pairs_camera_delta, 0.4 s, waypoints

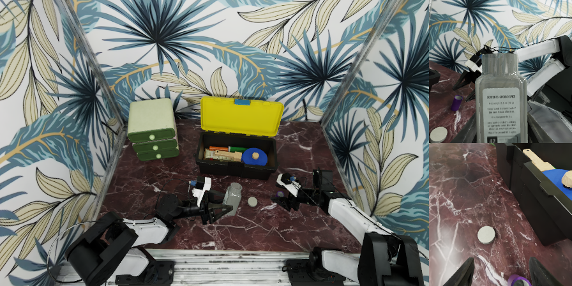R 252 200 856, -75 4 66, 44 -71 55, 61. L 45 199 699, 99 -15 -6, 2 45 -89, 45. Camera 904, 1 -61 -79

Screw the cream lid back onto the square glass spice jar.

R: position x=-39 y=+12 z=+18 rotation rx=-12.1 ry=+22.6 rz=-22.7 grip=+1 | L: grip=-45
